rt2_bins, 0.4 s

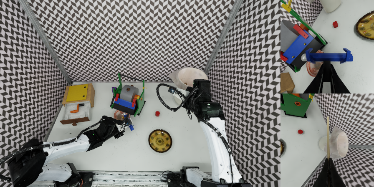R 346 -291 322, 77 4 -63, 59 -41 69, 2. L 285 44 115, 67 -48 -56, -74 -47 -48, 16. Camera -103 -68 887, 63 2 -78, 1 -100 -1

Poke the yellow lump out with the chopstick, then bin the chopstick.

0 153 108 148 100 124 125 255 127 126 132 148 110 115 255
